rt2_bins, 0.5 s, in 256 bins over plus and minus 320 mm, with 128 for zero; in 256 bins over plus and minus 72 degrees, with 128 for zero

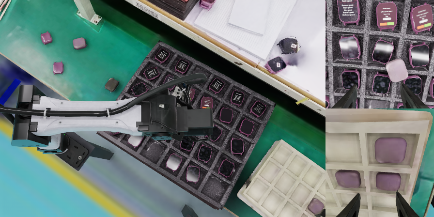R 240 -500 51, 6 -4 -100, -99 9 -7, 50. L 247 20 160, 27 6 -96, 14 -99 -2, 60. Camera 118 -42 825, 21 14 -97, 56 -83 0

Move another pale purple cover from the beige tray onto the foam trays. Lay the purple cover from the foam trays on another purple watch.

0 128 128 125 129 130 128 118 128 120 120 130 128 153 90
